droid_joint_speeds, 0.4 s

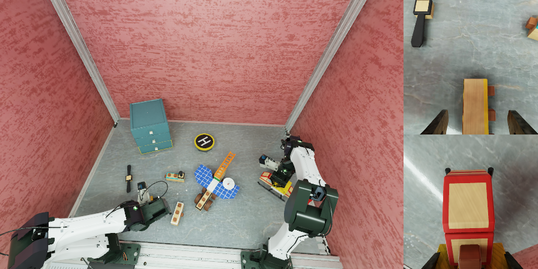R joints -15 103 83 -73 -1 -67, 308 -384 115, -5 1 -100, 79 -61 -4, 60. L joints -59 66 31 -44 -39 -73, 187 201 71, 60 20 -77, 31 -95 0, 61. Camera -78 -48 896, 63 3 -77, 6 -100 1

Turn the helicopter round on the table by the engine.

[0.03, 0.25, 0.22, 0.03, 0.00, 0.74, 0.80, 0.00, 0.00, 0.00, 0.00, 0.00, 0.00, 0.34]
